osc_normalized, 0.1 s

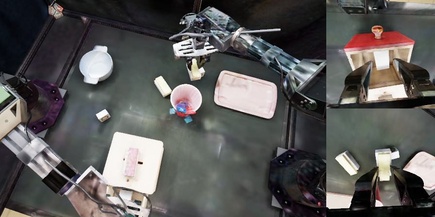R 274 -47 88, -3 -3 -100, 44 -90 1, 24. L -205 48 80, -1 9 -100, -7 99 9, 48. Camera -116 -45 723, 32 9 -94, 27 -96 0

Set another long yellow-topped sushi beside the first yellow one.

[-0.001, 0.075, -0.080, 0.000, 0.007, 0.027, 0.57, 0.000, 0.000, 0.000, 0.000, 0.000, 0.000, -0.60]
